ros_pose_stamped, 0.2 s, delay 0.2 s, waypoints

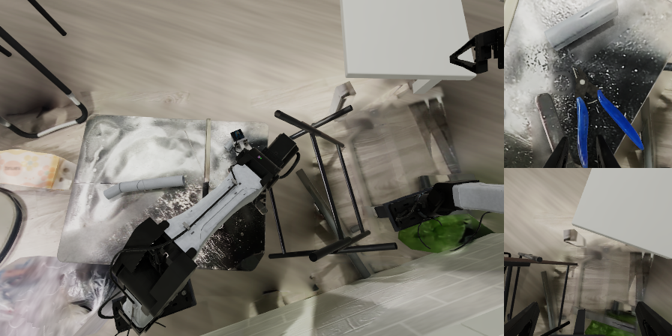R 280 -442 320, 48 1 -88, 0 -100 -1, 95. L 254 47 44, 30 6 -95, 10 -99 -3, 29. Camera 101 90 749, 22 -7 -97, -32 -95 0
right_pose: {position: {x: 0.2802, y: -0.4423, z: 0.3198}, orientation: {x: -0.969, y: 0.003, z: -0.246, w: 0.004}}
right_gripper: {position: 0.0946}
left_pose: {position: {x: 0.2538, y: 0.0473, z: 0.0442}, orientation: {x: -0.987, y: -0.048, z: -0.152, w: 0.023}}
left_gripper: {position: 0.0285}

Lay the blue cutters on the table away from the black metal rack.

left_pose: {position: {x: 0.2527, y: 0.0476, z: 0.0140}, orientation: {x: -0.991, y: -0.041, z: -0.130, w: 0.012}}
left_gripper: {position: 0.0273}
